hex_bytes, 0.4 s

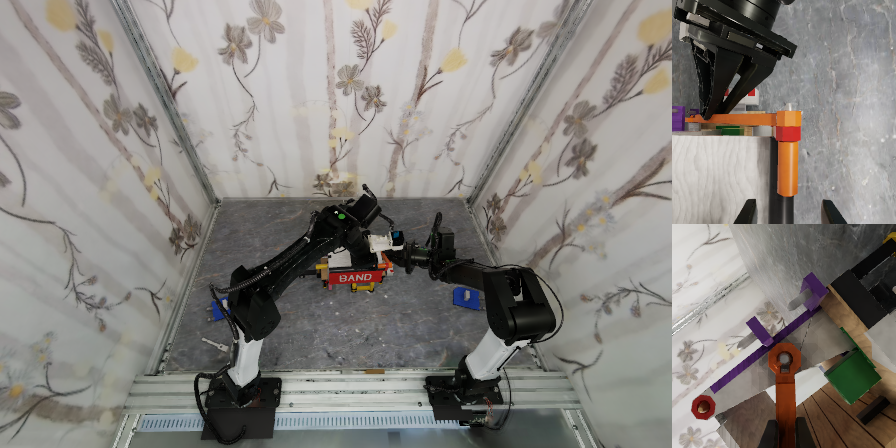R 177 766 507, -88 32 34, 5 79 -61, 11. L 114 679 423, 47 88 7, 8 4 -100, 36. Camera 893, 1 77 64, 100 -1 0

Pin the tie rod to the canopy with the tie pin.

800800800800800800FFF8047FE7FA8008008009CD
